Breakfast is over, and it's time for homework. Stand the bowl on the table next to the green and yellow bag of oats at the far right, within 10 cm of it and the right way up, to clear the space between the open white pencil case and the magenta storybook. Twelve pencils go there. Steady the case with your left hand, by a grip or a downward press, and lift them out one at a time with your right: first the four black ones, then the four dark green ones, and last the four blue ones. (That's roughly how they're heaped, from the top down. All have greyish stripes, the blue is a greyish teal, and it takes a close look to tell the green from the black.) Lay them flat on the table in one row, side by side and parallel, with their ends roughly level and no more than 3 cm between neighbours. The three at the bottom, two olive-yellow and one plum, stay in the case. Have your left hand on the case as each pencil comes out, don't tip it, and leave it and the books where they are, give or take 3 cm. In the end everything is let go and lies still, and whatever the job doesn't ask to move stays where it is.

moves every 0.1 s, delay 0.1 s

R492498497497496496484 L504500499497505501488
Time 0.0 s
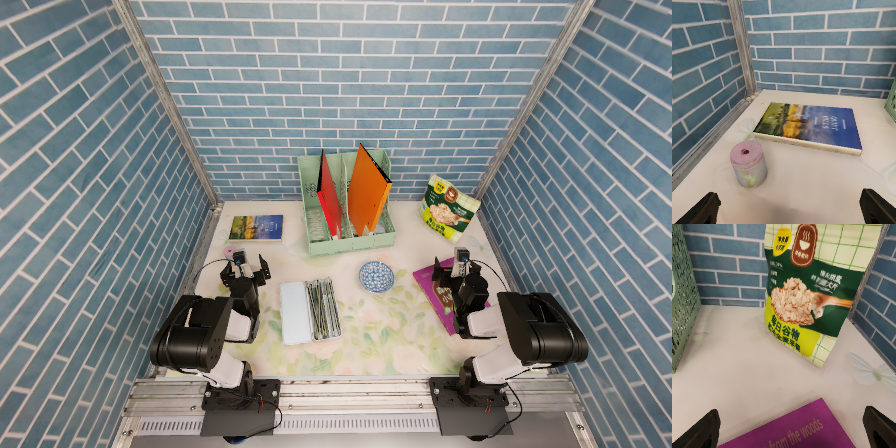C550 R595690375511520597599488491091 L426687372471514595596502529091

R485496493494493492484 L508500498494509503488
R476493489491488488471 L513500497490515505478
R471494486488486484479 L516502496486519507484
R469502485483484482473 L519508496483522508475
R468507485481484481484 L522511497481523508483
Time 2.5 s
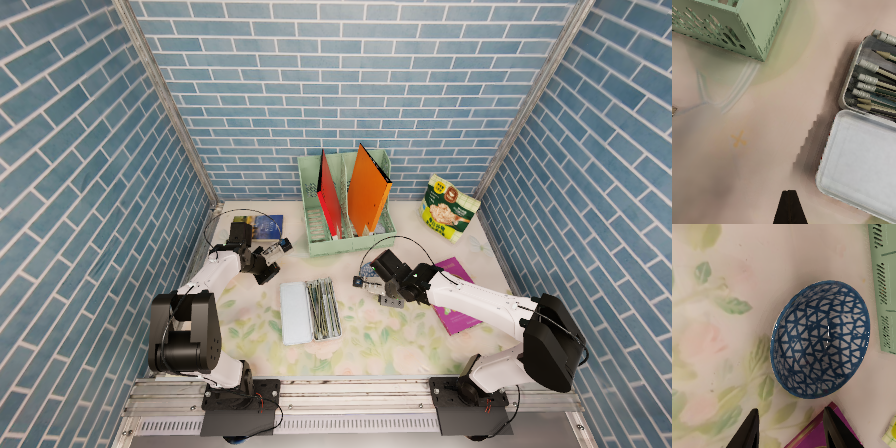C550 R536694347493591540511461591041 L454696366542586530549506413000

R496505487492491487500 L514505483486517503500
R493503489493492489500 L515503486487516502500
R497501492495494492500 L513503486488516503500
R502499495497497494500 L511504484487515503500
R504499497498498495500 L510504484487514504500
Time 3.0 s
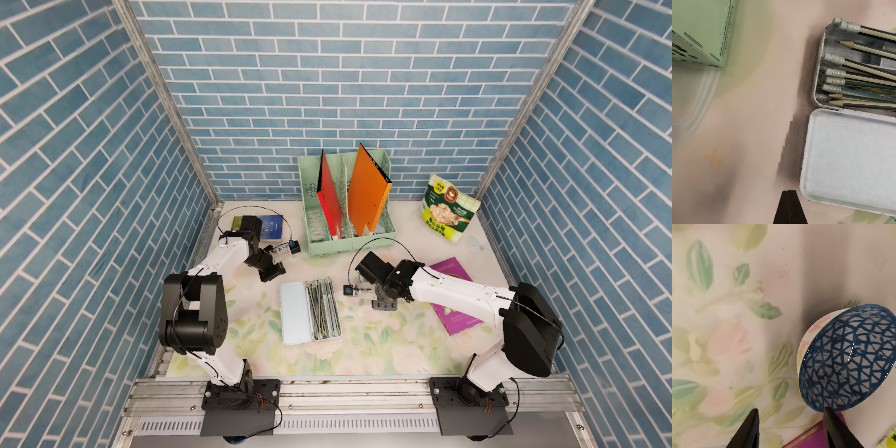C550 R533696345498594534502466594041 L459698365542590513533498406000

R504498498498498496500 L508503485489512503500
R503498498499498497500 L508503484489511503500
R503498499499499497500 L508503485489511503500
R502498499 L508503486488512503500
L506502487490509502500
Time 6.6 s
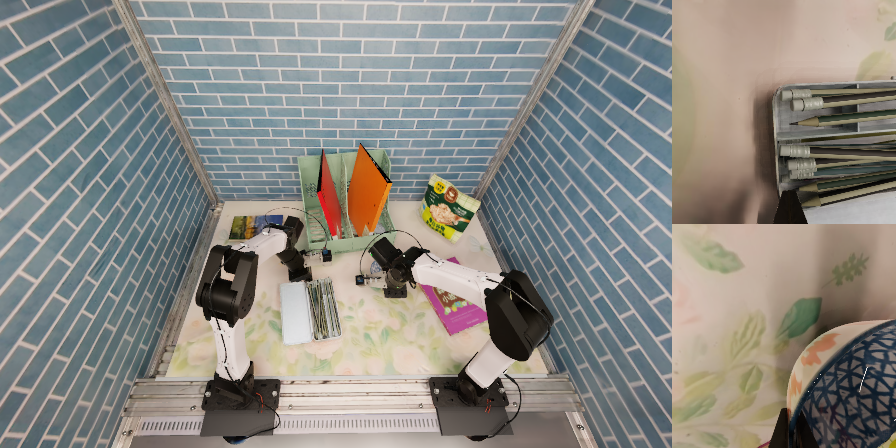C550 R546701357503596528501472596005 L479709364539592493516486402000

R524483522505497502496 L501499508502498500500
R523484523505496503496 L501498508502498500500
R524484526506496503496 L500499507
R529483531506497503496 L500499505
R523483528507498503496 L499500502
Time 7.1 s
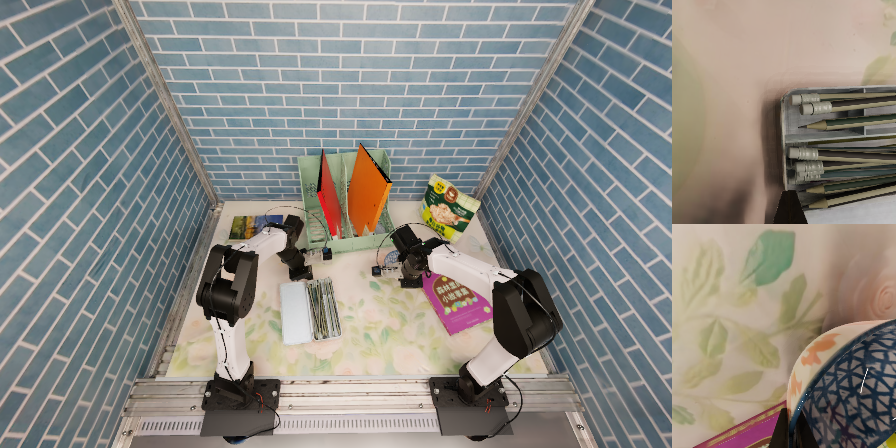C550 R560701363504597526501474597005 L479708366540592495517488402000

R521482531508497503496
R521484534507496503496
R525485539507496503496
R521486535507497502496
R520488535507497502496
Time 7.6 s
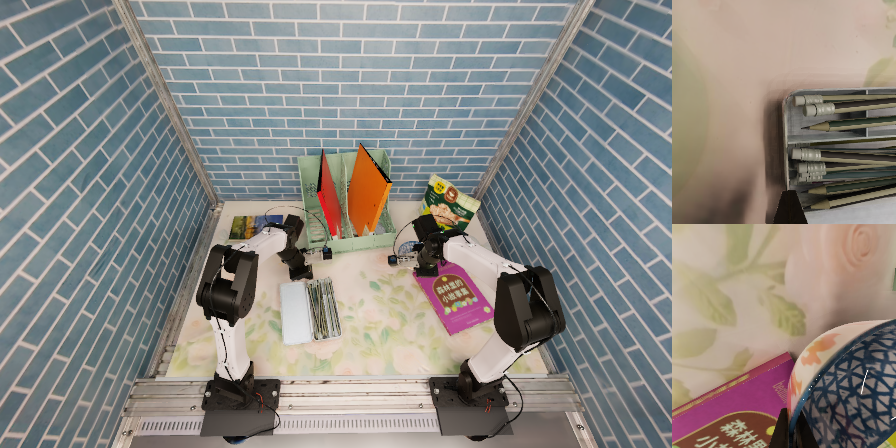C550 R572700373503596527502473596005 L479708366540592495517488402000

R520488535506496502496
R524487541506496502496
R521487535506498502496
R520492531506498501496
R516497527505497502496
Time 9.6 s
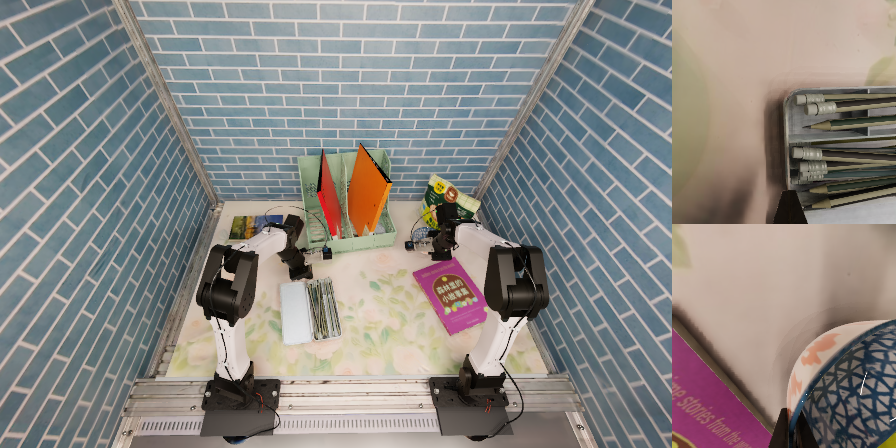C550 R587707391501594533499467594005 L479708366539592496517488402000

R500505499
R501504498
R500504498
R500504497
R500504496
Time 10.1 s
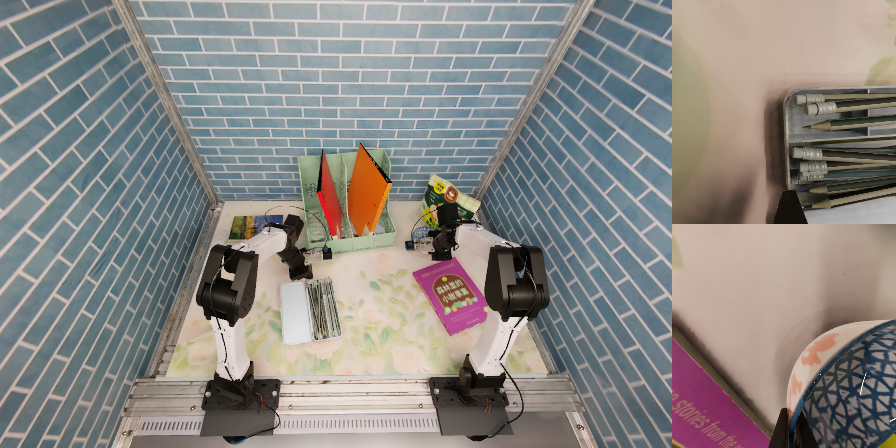C550 R587707392500594534500466594005 L479708366539592496517488402000

R500503496
R500503496
R500503496
R500503496
R500503496
R500503496
R500502497
R500502497
R500502497
R500502497
R500502497
R500502498
R500502498
R500502498
R500502498
R500502498
R500501498498500499536 L500501500
R500501498498500499536 L500502500
R500487500500500500525 L500502501
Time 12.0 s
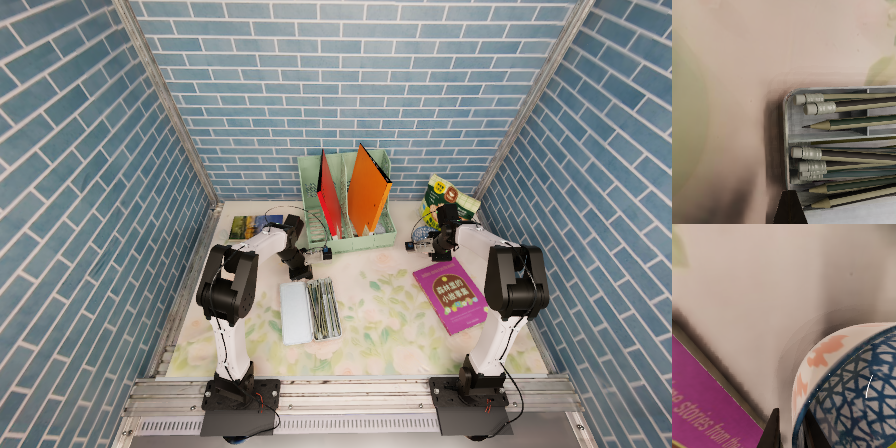C550 R587710388500596528500472596038 L479708366539592495517488402000

R500467508505500500500 L500503501
R499454510507500500500 L500502501
R499443511508500500500 L501502501
R492441509510503501500 L501502501
R486444505511506503500 L501502501
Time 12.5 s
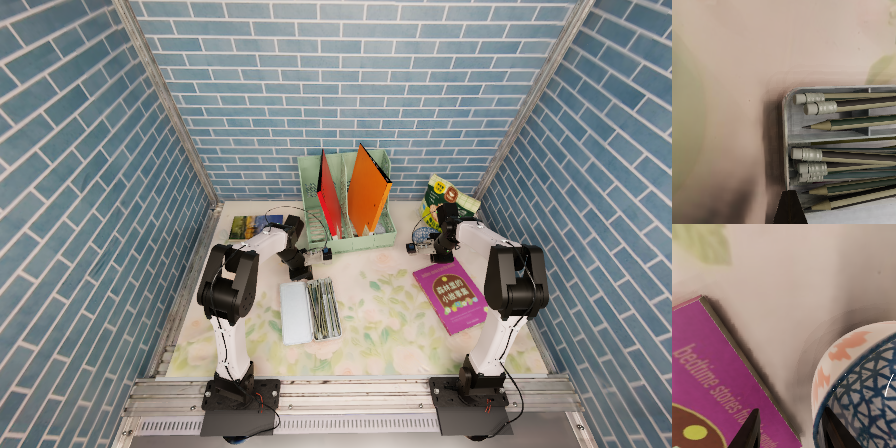C550 R587704387500597524500476597039 L479709366539592495517487402000

R475455497511511506500 L500503501
R465464492511515508500 L500503501
R465472492511516509500 L500503501
R465476492511518510500 L500504501
R465475495513520511500 L500504501500500500500
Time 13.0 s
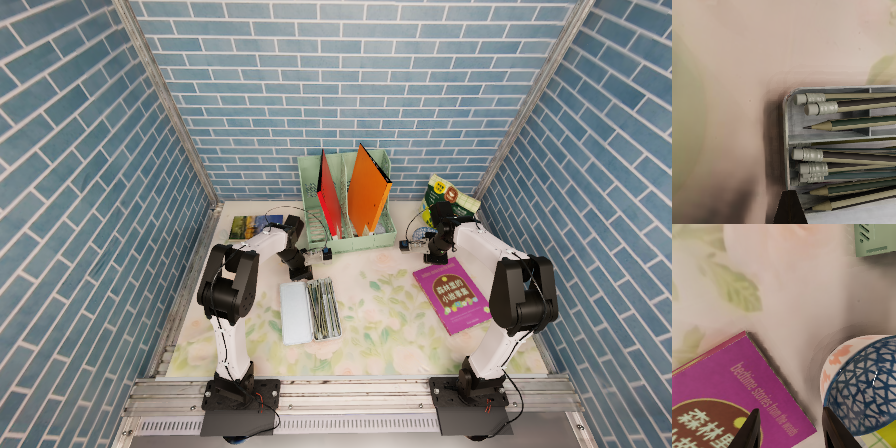C550 R574698377496597525514475596039 L479709366539592495517488402000

R467474498514520510500 L500504500
R464472499515521511500 L500504499
R463471500516522512500 L500503499
R465472501515521511500 L499503498
R463472501515522512500 L499503497
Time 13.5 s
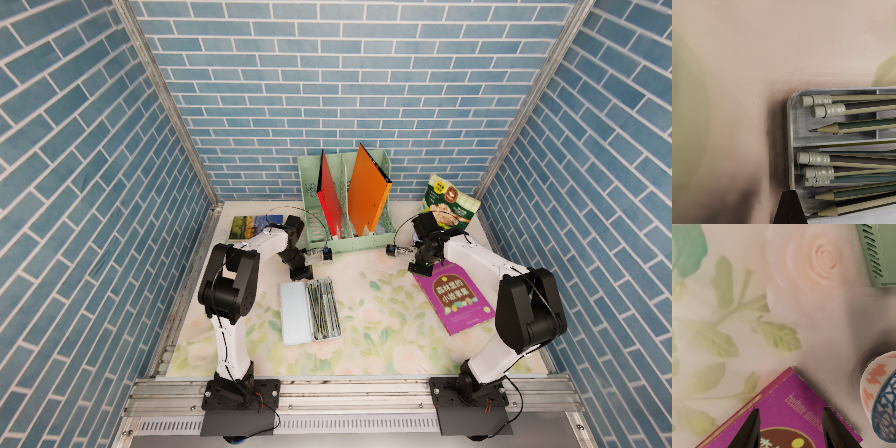C550 R562697368494596529532475591039 L479710367539592496517488402000

R462473502515523513500 L499503497498500501500
R465474502515522513500 L500502497
R463474502515523514500 L499502497
R460473503516524515500 L499502498
R462473504516522515500 L499501498
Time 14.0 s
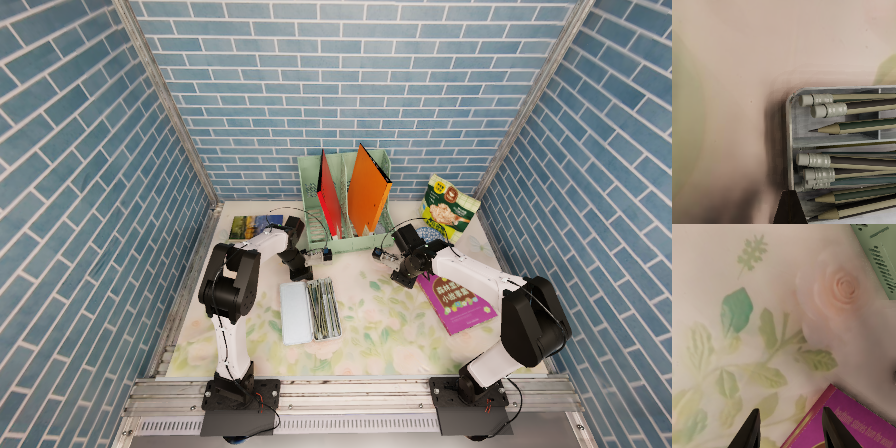C550 R547697360493594534553475581039 L479711366539592495517487402000

R460473503516523516494 L499502498
R459472504516525517494 L499502498
R462472506515523516500 L499502498
R459474505515523517488 L499503497498500500500
R457475505515524518488 L499503497
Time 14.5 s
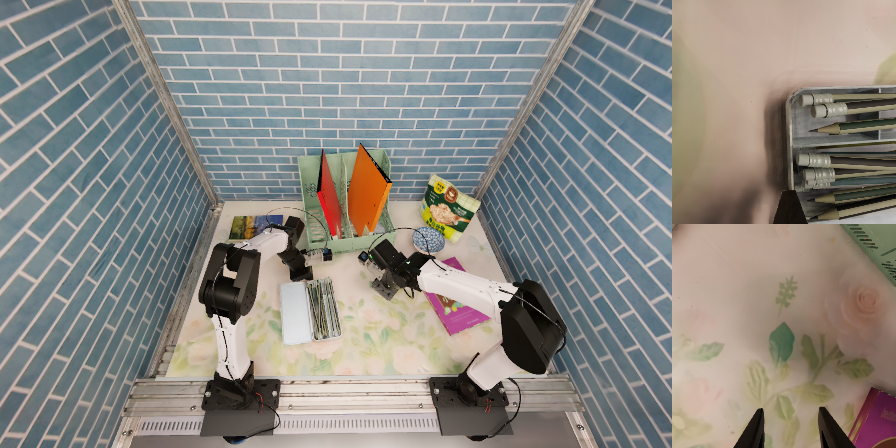C550 R535696354493591540568475569029 L479711366539592495517487402000

R459476508514523517494 L499503497
R454477507514523518491 L500503497
R451475509515525520491 L500504496497500501500
R454474511515523519495 L500504496
R451474509515523521500 L499504497
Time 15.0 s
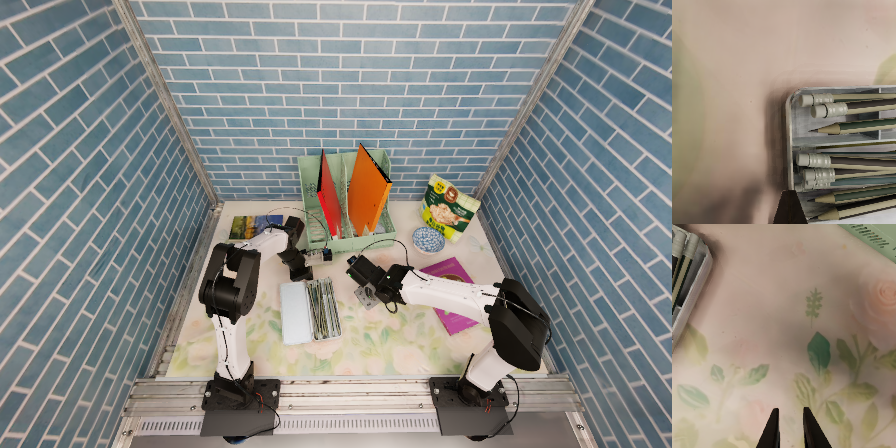C550 R523698348495589546583478552015 L479711366539592495517487402000

R449474508514524521500 L498505497
R453474509514522520500 L499505496
R451475506514522521500 L499505496
R452476504513524521500 L499506496
R457477506512522519500 L498506496
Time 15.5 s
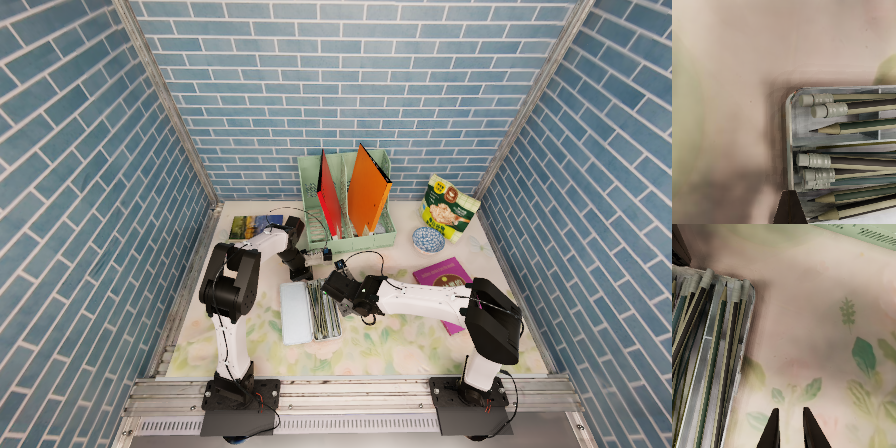C550 R507698345495584554594487530015 L479711366539592494518487402000

R454479503512522519500 L498507496497500501500
R458480503512522519500 L498507496497500501500
R463481504511520518500 L499507495497500501500
R467484504510517516500 L498508495497500502500
R473486506510514514500 L498508495497500502500
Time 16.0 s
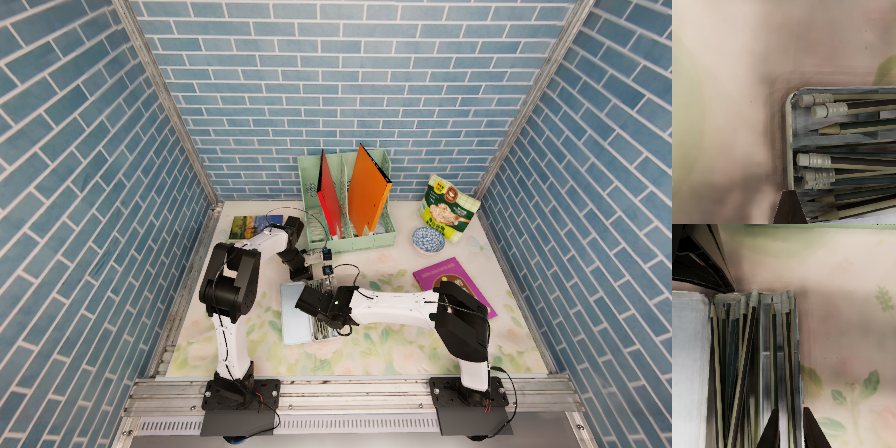C550 R495701341497581558599495512015 L479711366540592494518486403000

R474486507510512513500 L498508495497500502500
R476487507509508511500 L498508495497500502500
R477486507509506511500 L498508495497500502500
R479485508509505510500 L498508495497500502500
R479484508509504510500 L498508495497500502500
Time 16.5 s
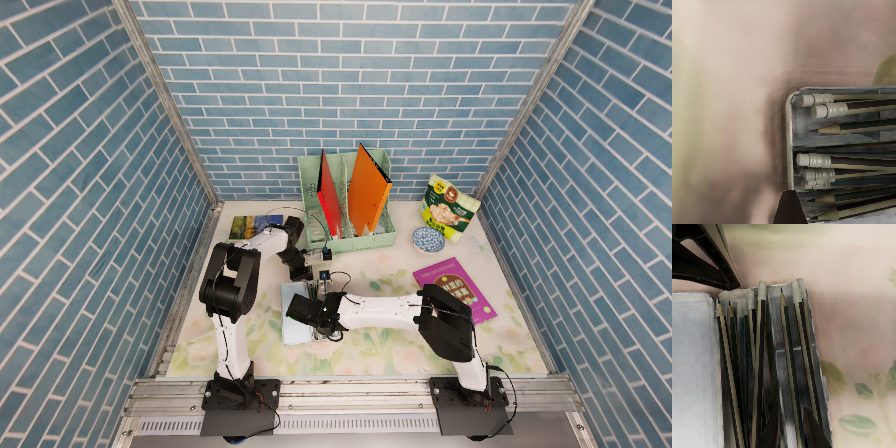C550 R493705340499581559600496506015 L479711366540592494518486403000

R477484509509503510500 L498508495497500502500
R476484509508503511500 L498508495497500502500
R476483509508503511500 L498508495497500502500
R477480509509503511500 L498508495497500502500
R478479509509503511500 L498508495497500502500
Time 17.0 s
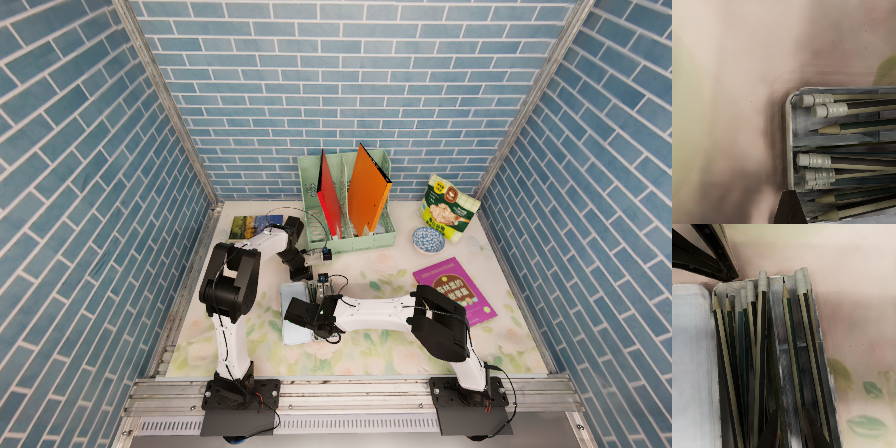C550 R492707340500581559600496506015 L479711366540592494518486403000

R479477510509503511500 L498508495497500502500
R480477510508503511500 L498508495497500502500
R480477511508503511500 L498508495497500502500
R480477510508502510500 L498508495497500502500
R483480509507502509500 L498508495497500502500
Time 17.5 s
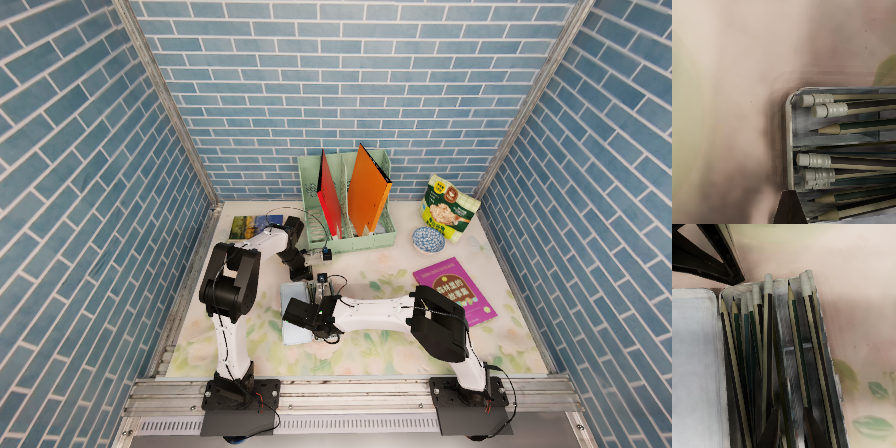C550 R489705341497579562600500504015 L479711366540592494518486403000

R489487506505501506500 L498508495497500502500
R496493503503501503500 L498508495497500502500
R499496501 L498508495497500502500
R500498500 L498508495497500502500
R500498499 L498508495497500502500
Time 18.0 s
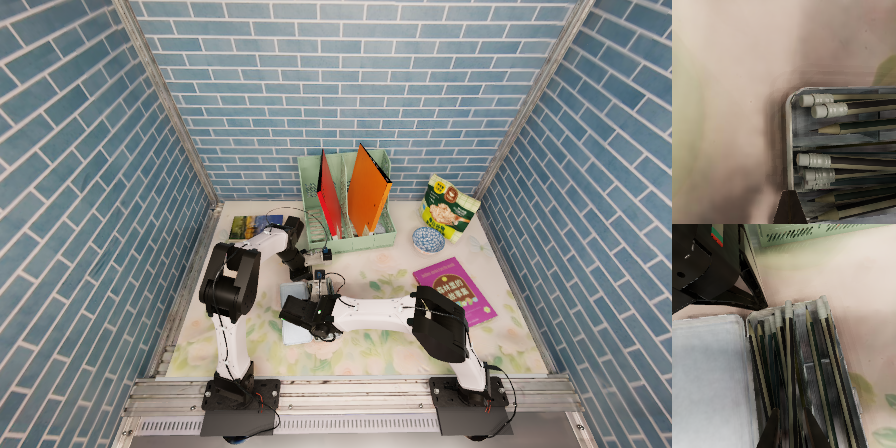C550 R487702343494575565600505503015 L479711366540592494518486403000

L498508495497500502500
L498508495497500502500
L498508495497500502500
R500504500 L498509495497500502500
R500508500499500499500 L498509495497500502500
R499508500 L498509495497500502500
R500511499 L498510494496500502500
R501515499499500497500 L498510494496500502500
R501517499499500497500 L498511494496500502500
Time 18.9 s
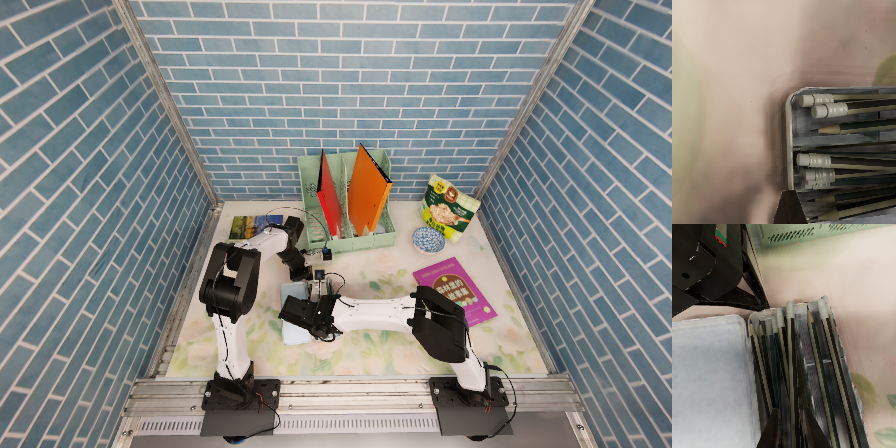C550 R486702343494575566600505503015 L479711366540591494518486403000

R502520499498500496500 L498511494496500502500
R502520499498500495500 L498512494496501503500
R502518499498500496500 L498512494496501503500
R502514499499500497500 L498512494497501503500
R502510500 L498512494497500503500
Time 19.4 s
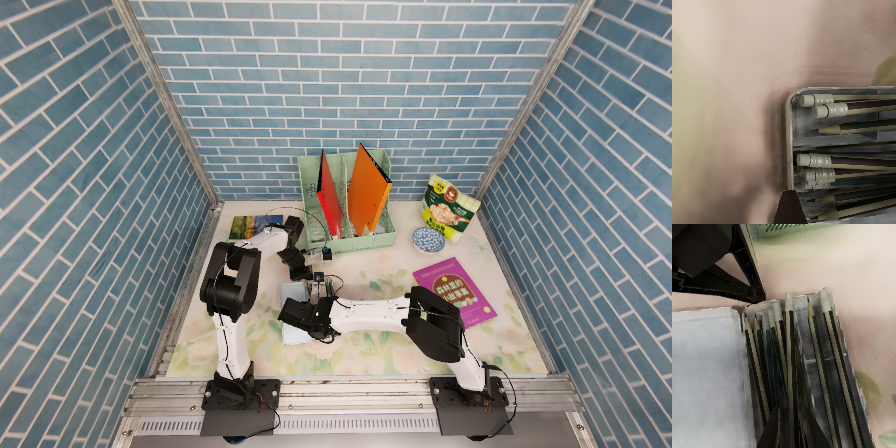C550 R486705342496576565600502503015 L479711366540591493518485403000

R502509500 L498512494497500503500
R502509500 L497512494497500503500
R502509500 L498512494497501503500
R502509499 L498512494497501503500
R502508499 L498512494497501503500
R502505500 L498512494497500503500
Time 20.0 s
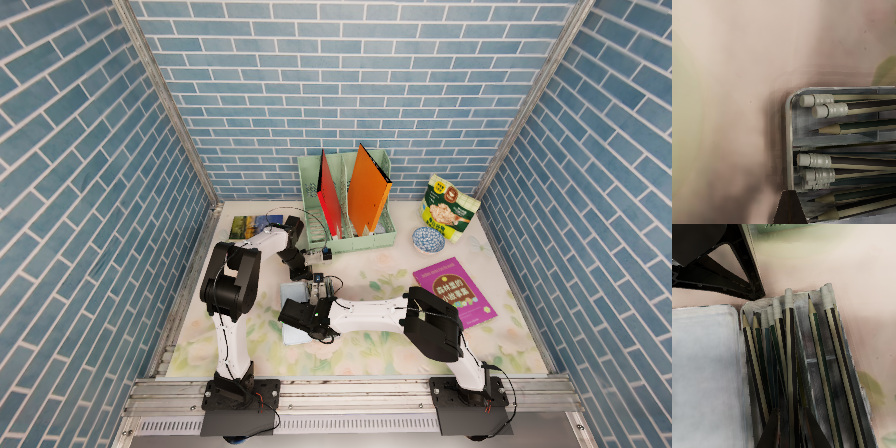C550 R487707342497576565600501503015 L479711367540591493518485403000

R501502500 L498512494497500503500
L498512494497500503500
L498512494497501503500
R501501500 L498512494497501503500
R501501500 L498512494497501503500
R501501500 L498512494497500503500
R501502500 L498512494497500503500
L498512494497501503500
L498512494497501503500
L498512494497501503500
L498512494497500503500
L498512494497500503500
R500501499 L498512494497500503500
R500502500 L498512494497501503500
L498512494497501503500
L498512494497501503500
L498512494497500503500
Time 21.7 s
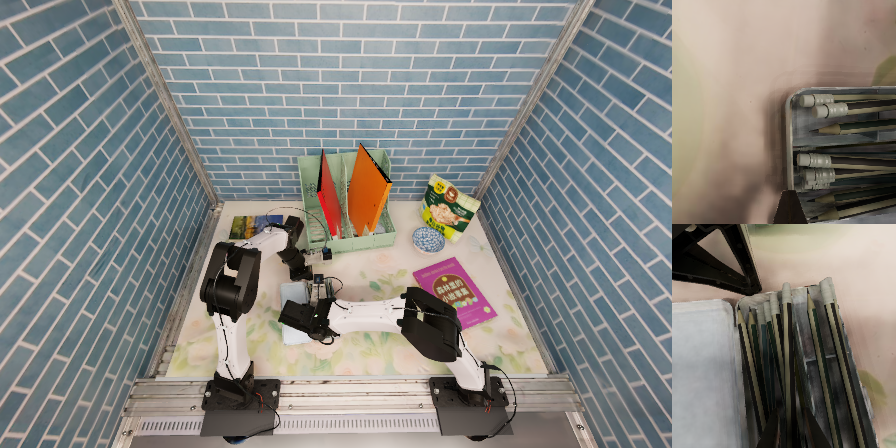C550 R487708342497576565600501503015 L479711367540591493518485403000

L498512494497500503500
L498512494497501503500
R500499499499500499485 L498512494497501503500
R500500499499500499485 L498512494497501503500
R500499500499500499495 L498512494497500503500
R500499500499500499495 L498512494497500503500
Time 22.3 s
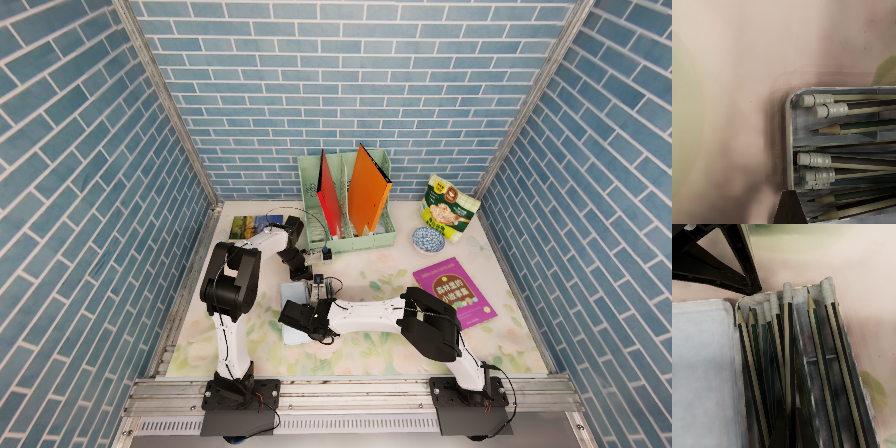C550 R487708342497576565600501503005 L479711367540591493518485403000

R500499499499500500495 L498512494497501503500
R498494498 L498512494497501503500
R496488497500499502495 L497512494497501503500
R496483496 L498512494497500503500
R496479496 L498512494497500503500
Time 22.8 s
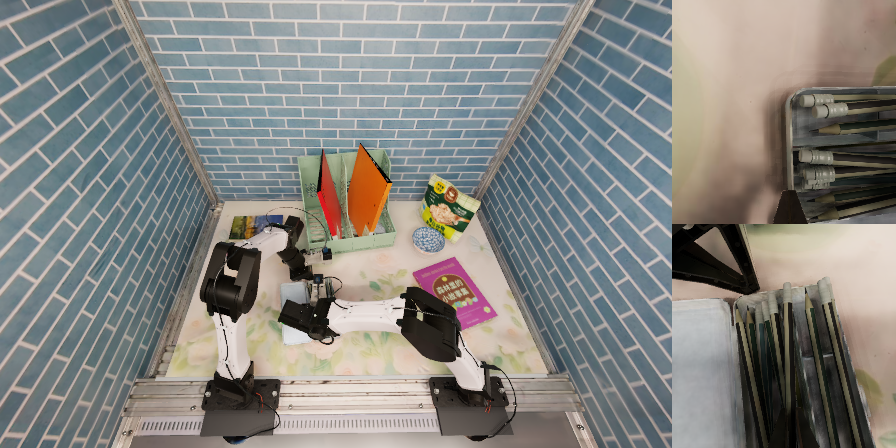C550 R487708342499577564600498503005 L479711367540591493518485403000

R506473498 L498512494497500503500
R516468501501499503495 L498512494497501503500
R530471504501499504495 L498512494497501503500
R539476505501498503495 L498512494497501503500
R543484509501497503495 L498512494497500503500
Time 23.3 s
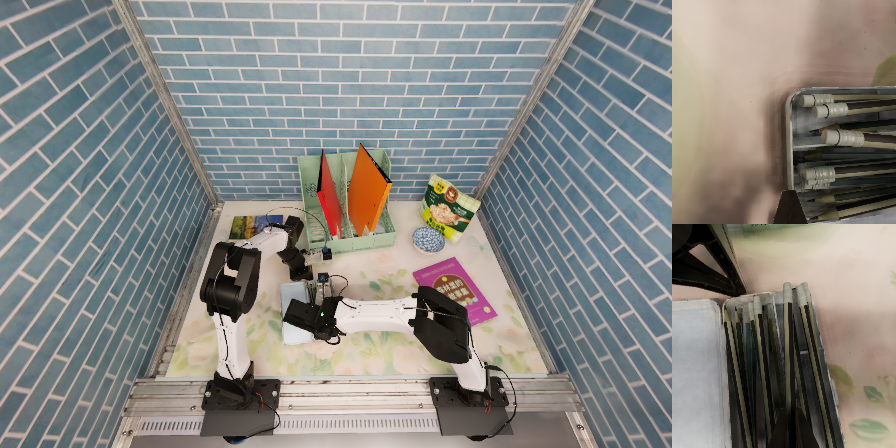C550 R498703341500577563600497504005 L479711367540591493518485403000

R526487508502497504495 L498512494497500503500
R523488507502496505495 L498512494497501503500
R523487508503496506495 L498512494497501503500
R534488508502495506495 L498512494497501503500
R524486509503497506495 L498512494497500503500
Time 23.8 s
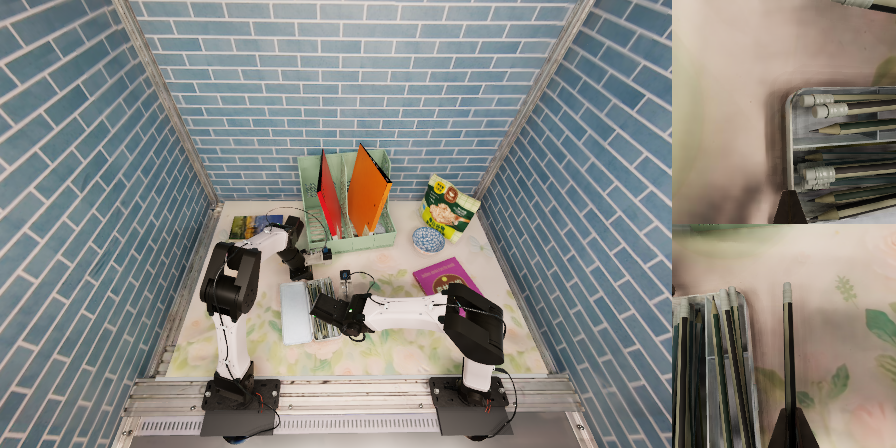C550 R514704344500578563600495505005 L479711367540591493518485403000

R522486509503496506495 L498512494497500503500
R522487509503495506495 L498512494497501503500
R534490508502494505495 L498512494497501503500
R524488509503496506495 L498512494497501503500
R521487509503495506495 L498512494497500503500
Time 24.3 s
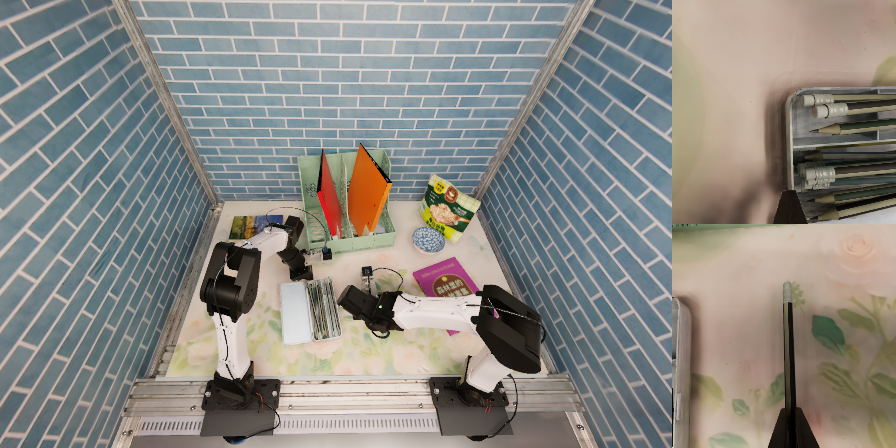C550 R527703346499578563600496507005 L479711367540591493518485403000

R522489509504494506495 L497512494497500503500
R532491508503494505495 L498512494497501503500
R522490508503495505495 L498512494497501503500
R519489508504494505495 L498512494497501503500
R522491509504494505495 L498512494497500503500
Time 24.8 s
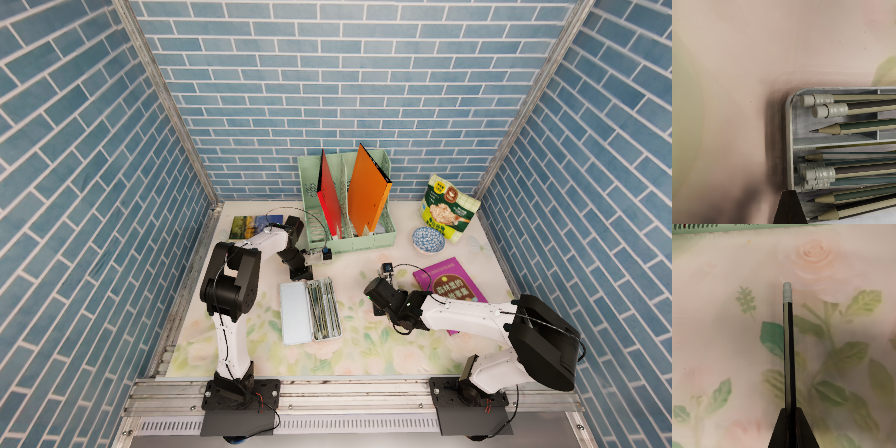C550 R539702348496578563599497510005 L479711367540591493518485403000

R534492509504494505495 L498512494497500503500
R522490508504495505495 L498512494497501503500
R518492508505493505495 L498512494497501503500
R520497508504492504495 L498512494497501503500
R528500509504493504495 L498512494497500503500
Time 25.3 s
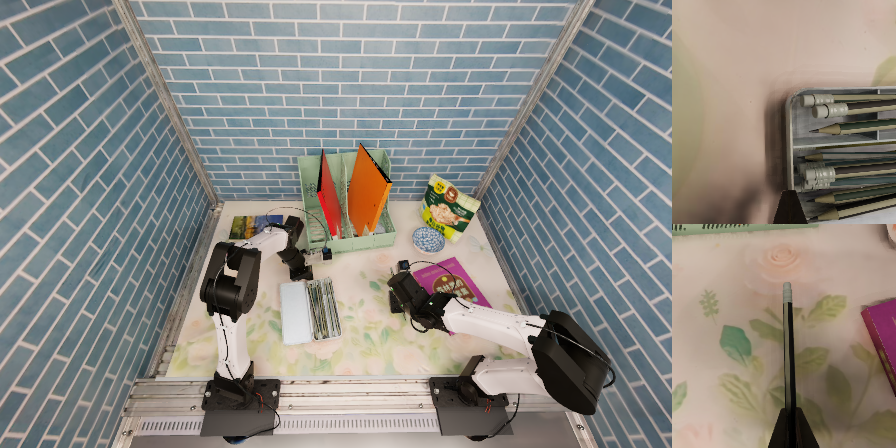C550 R553704350495578562599498510005 L479711367540591493518485403000

R521505509505493504495 L497512494497500503500
R508508508506492505495 L498512494497501503500
R501511507506492505495 L498512494497501503500
R497504508507493505495 L498512494497501503500
R493502509507495505495 L498512494497500503500
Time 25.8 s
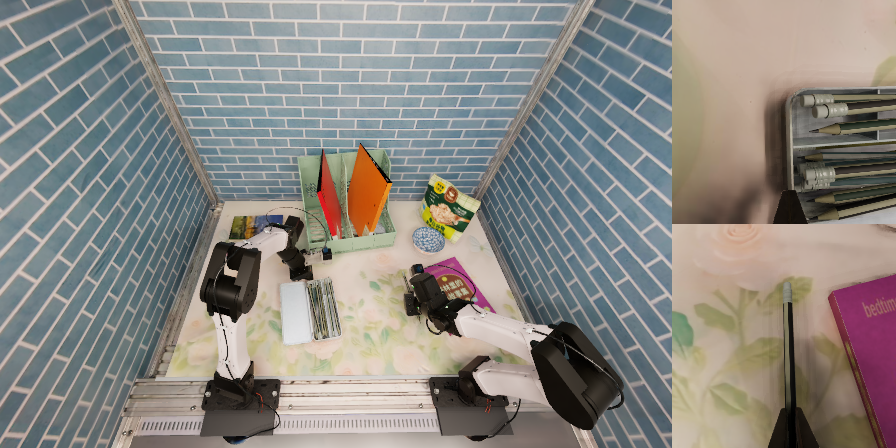C550 R563711350494579560599498513005 L479711367540591493518485403000

R491500510507496505495 L497512494497500503500
R493502509506497504495 L498512494497501503500
R494502507506497504495 L498512494497501503500
R495501507506497504495 L497512494497501503500
R495500507506498504495 L498512494497500503500
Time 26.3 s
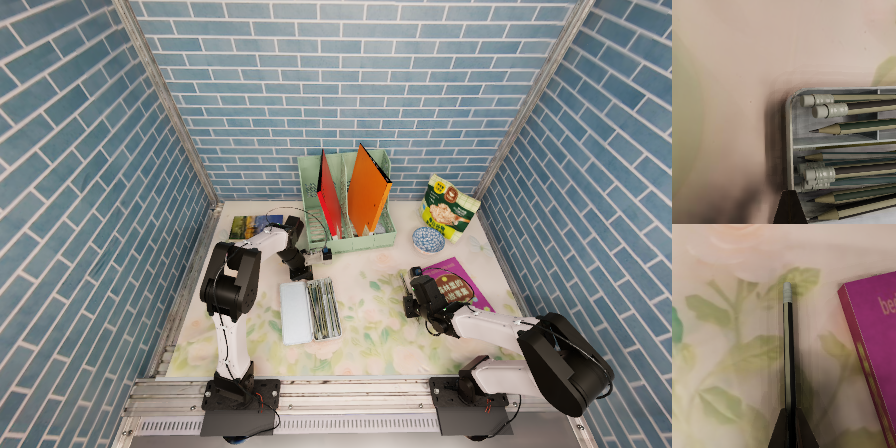C550 R562715350492579561599498515005 L479711367540591493518485403000

R495500507506498504495 L498512494497500503500
R494500507506498504495 L497512494497500503500
R495499505505498503495 L498512494497501503500
R496498503504498503495 L498512494497501503500
R497497501503498503495 L497512494497501503500
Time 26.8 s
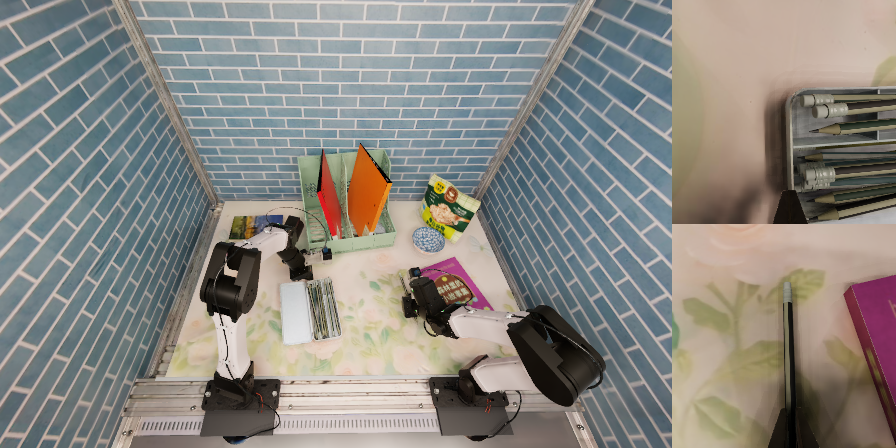C550 R561716352491577563599499515005 L479711367540591493518485403000

R498497501503498502495 L498512494497500503500
R497497501503498502495 L498512494497500503500
R498497501503498502495 L498512494497500503500
R497497501503498502495 L497512494497501503500
R498496501502499502495 L498512494497501503500
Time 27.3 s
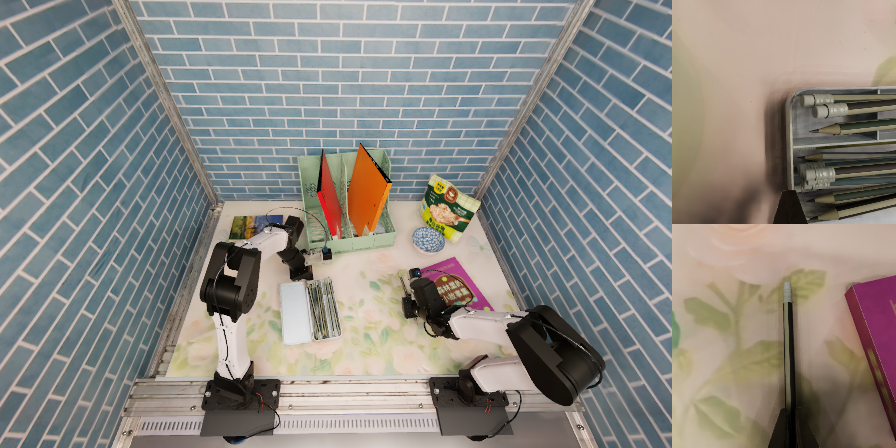C550 R561717352490576564599500516005 L479711367540591493518485403000

R498496502 L498512494497501503500
R498496502 L497512494497500503500
R499497502 L498512494497500503500
R500497502 L498512494497500503500
R500497502 L498512494497501503500
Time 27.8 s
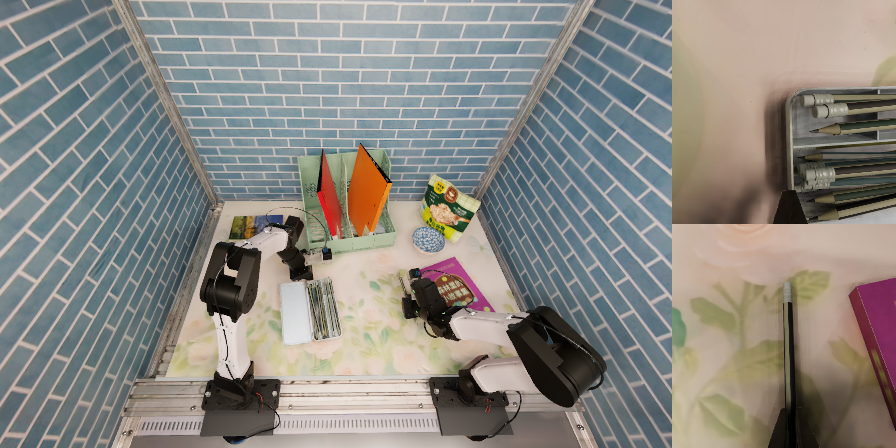C550 R561716352488576564599501517005 L479711367540591493518485403000

R500498502 L497512494497501503500
L498512494497501503500
L498512494497500503500
L498512494497500503500
R500499501501500500514 L497512494497501503500
R500499501501500500508 L497512494497501503500
R500500501500500500506 L498511494497501503500
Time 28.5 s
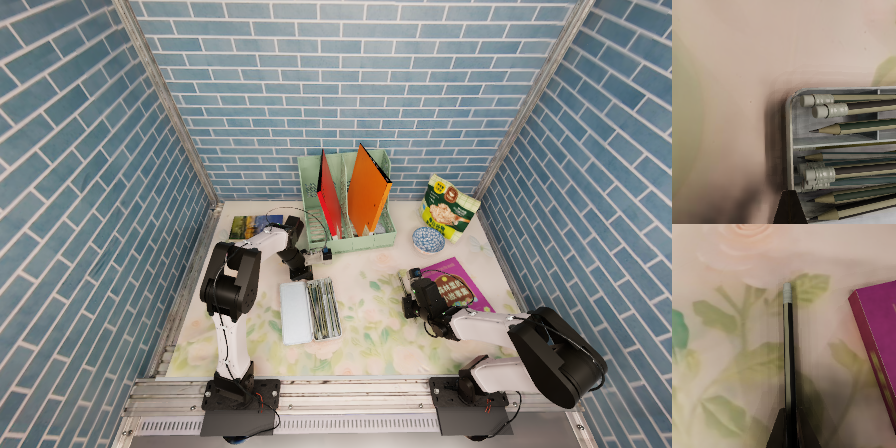C550 R561716352488575565599501517014 L479711367540591493518485403000

L498512494497500503500
L498512494497500503500
L497512494497501503500
L498512494497501503500
R499492502501500500500 L498512494497501503500
R498483504 L497512494497500503500
R498470504 L498512494497500503500
R498461503 L498512494497500503500
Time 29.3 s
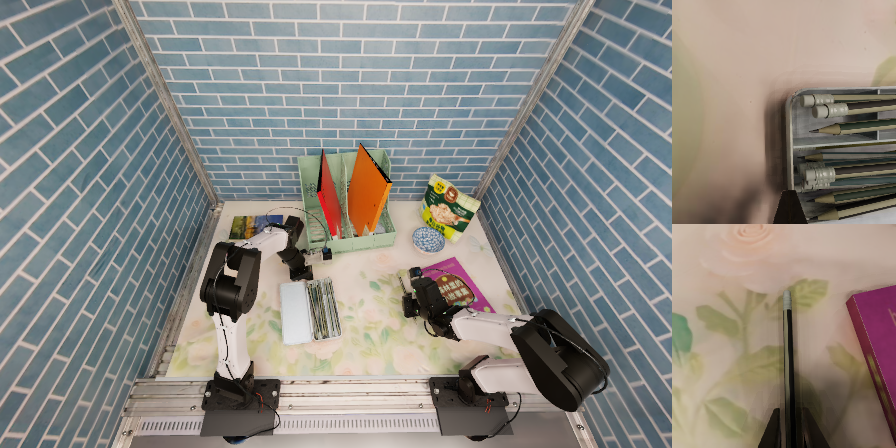C550 R560709354487573567599502517014 L479711367540591493518484403000

R486469496 L498512494497501503500
R475482488496499498500 L498512494497501503500
R469495484494499497500 L498512494497501503500
R468501485494501498500 L498512494497501503500
R468504488495503498500 L497512494497500503500
